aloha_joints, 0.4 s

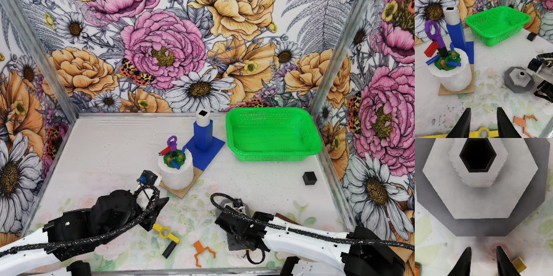R joints 55 67 30 -42 13 47, 143 -164 25, 30 4 -95, 13 -99 0, 30. L joints -63 49 44 -27 -21 -13, 188 72 232, 68 -55 -49, -62 -78 2, 30. Camera -145 -50 876, 65 -1 -76, -2 -100 0
[-1.091, 0.858, 0.776, -0.465, -0.366, -0.227, 0.33, 0.961, 1.165, 0.528, -0.724, 0.223, 0.815, 0.33]

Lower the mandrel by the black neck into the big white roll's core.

[-1.091, 0.858, 0.776, -0.465, -0.366, -0.227, 0.33, 0.927, 1.189, 0.571, -0.703, 0.209, 0.773, 0.32]
